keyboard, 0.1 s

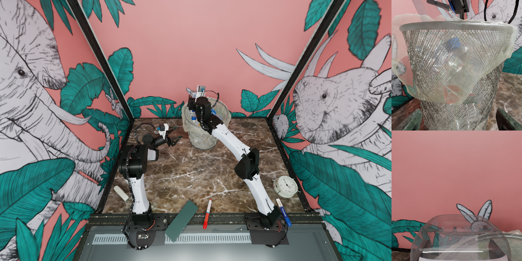R -1 529 686, -20 4 98, 96 21 19, 60. L -108 701 556, 89 -13 43, 43 -2 -90, 78. Camera 890, 0 78 63, 100 0 0

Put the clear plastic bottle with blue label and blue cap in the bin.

R> d1 f2 x6
